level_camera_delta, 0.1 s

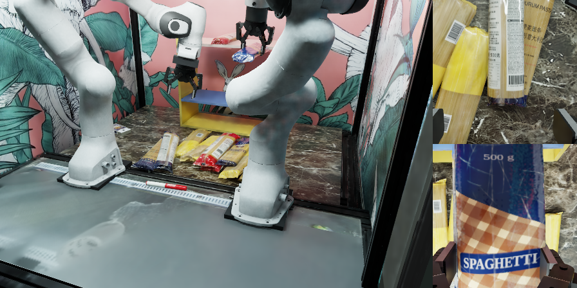R 134 184 1248, -4 98 19, 93 10 -36, 60. L -136 354 1255, -20 98 0, -98 -20 0, 85. Camera 598, 0 41 91, 100 0 0

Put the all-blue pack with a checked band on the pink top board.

R508468508500500500460 L493515485500500503501
